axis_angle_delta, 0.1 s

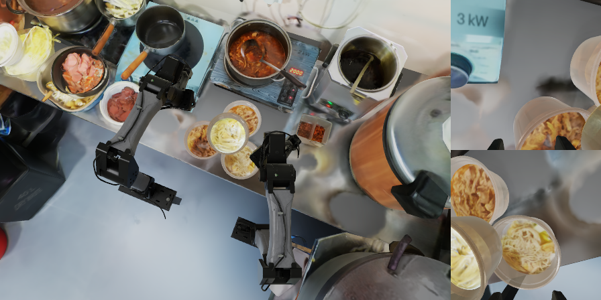R 238 -126 225, 31 17 -94, -43 -85 -29, 39. L 333 185 163, 22 -25 -94, 12 -95 28, 39. Camera 21 -86 1267, 18 8 -98, 37 -93 0

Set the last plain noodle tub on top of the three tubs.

right position: -0.1 0.2 0.3; rotation: 0.75 0.02 0.67 1.5; gripper: 3.8
left position: 0.0 0.0 0.0; rotation: 0.54 0.45 0.71 0.1; gripper: 3.9
